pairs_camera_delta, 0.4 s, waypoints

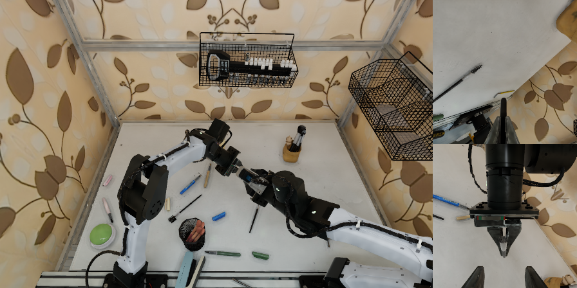R 109 105 753, -49 -34 80, 55 -83 -1, 40. L 99 99 869, 73 49 48, 56 -83 -1, 6. Camera 857, -1 -66 -75

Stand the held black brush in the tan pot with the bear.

R: position x=-10 y=-12 z=+3 rotation rx=+1.8 ry=-1.8 rz=+1.0 grip=+1 | L: position x=+0 y=+1 z=-2 rotation rx=-0.7 ry=+0.2 rz=-0.1 grip=-6
